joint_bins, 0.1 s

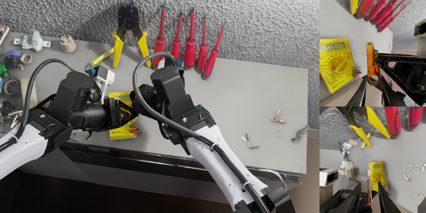R joints 38 116 86 -17 -14 50, 399 57 116, 37 60 -71, 3 -77 -64, 34. L joints -23 94 53 -4 29 -48, 353 72 110, 38 -69 -62, 5 -65 75, 28. Camera 76 -56 1023, 32 6 -94, 19 -98 0

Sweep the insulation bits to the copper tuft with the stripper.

128 128 128 128 128 129 0 128 128 128 128 128 128 0
